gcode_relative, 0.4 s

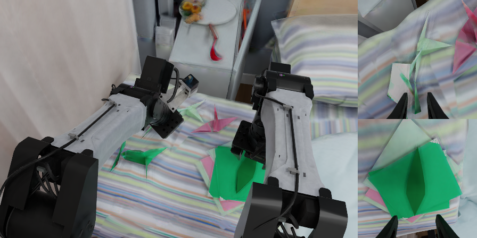R 430 -165 81, 0 0 -100, -26 -96 0, 53. L 530 45 49, 48 -14 -87, -59 -78 -20, 28. Camera 103 -55 701, 55 9 -83, 17 -99 0

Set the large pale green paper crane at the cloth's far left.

T1 G91 G1 X0.0 Y0.0 Z0.0 A0.0 B0.0 C0.0 S53.6
T2 G91 G1 X0.3 Y-0.1 Z0.0 A0.0 B0.0 C0.0 S6.9
